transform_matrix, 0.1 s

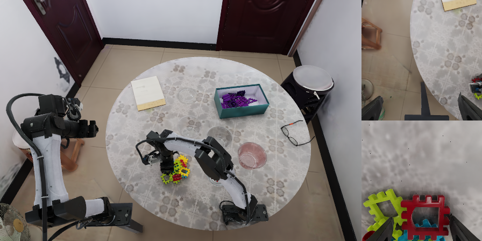R 223 46 20, -16 6 -98, 98 12 -15, 68. L 271 356 319, 47 -1 -88, 3 -100 3, 92. Camera -136 -34 980, 56 0 -83, -2 -100 -2
right matrix: -0.107 0.981 -0.161 0.223 0.991 0.118 0.065 0.046 0.083 -0.153 -0.985 0.020; gripper: 0.068
left matrix: 0.881 0.025 0.473 0.271 0.036 -0.999 -0.013 0.356 0.472 0.029 -0.881 0.319; gripper: 0.092

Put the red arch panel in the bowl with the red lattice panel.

right matrix: -0.103 0.984 -0.146 0.226 0.990 0.116 0.084 0.050 0.099 -0.136 -0.986 0.021; gripper: 0.070
left matrix: 0.880 0.025 0.474 0.271 0.036 -0.999 -0.013 0.356 0.473 0.029 -0.880 0.319
